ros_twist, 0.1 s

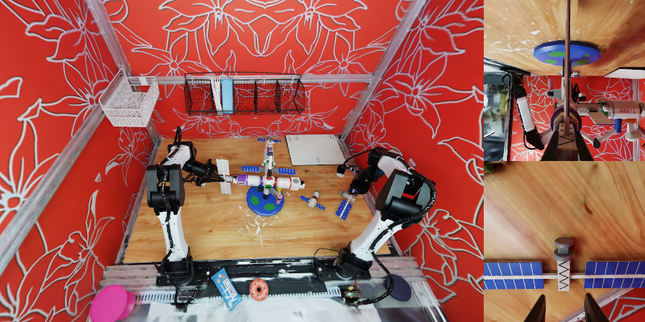R 319 -447 73, 7 7 -100, 76 -65 1, 37. L 349 164 146, -13 -87 -48, 99 -14 -1, 16. Camera -148 96 863, 64 -2 -77, -3 -100 1

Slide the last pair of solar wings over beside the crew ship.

right_twist: {linear: {x: 0.000, y: 0.000, z: 0.000}, angular: {x: 0.02, y: -0.01, z: 0.00}}
right_gripper: {position: 0.038}
left_twist: {linear: {x: 0.000, y: 0.004, z: 0.000}, angular: {x: -0.02, y: -0.11, z: 0.02}}
left_gripper: {position: 0.000}
